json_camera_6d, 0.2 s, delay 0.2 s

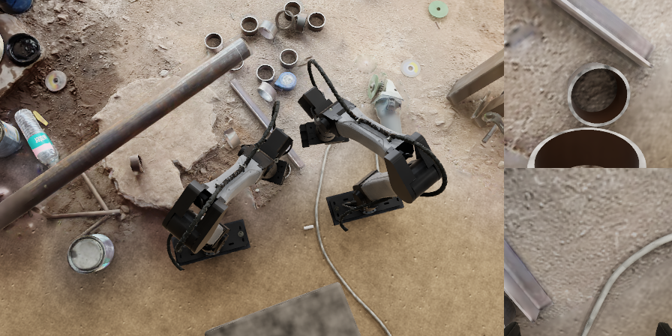R 201 -86 1428, 0 16 99, 99 -14 2, 87. L 57 10 1410, 20 11 97, 93 27 -23, 58. Camera 1445, 0 -28 -96
{"right": {"position": [0.201, -0.086, 1.428], "rotation": [-0.139, -0.978, 0.157, 0.990, -0.137, 0.024], "gripper": 0.087}, "left": {"position": [0.057, 0.010, 1.410], "rotation": [0.293, -0.955, 0.049, 0.934, 0.275, -0.227], "gripper": 0.058}}

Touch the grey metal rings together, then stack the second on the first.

{"right": {"position": [0.235, -0.100, 1.423], "rotation": [-0.188, -0.965, 0.184, 0.982, -0.181, 0.052], "gripper": 0.088}, "left": {"position": [0.078, -0.003, 1.422], "rotation": [0.262, -0.965, 0.005, 0.946, 0.256, -0.197], "gripper": 0.017}}
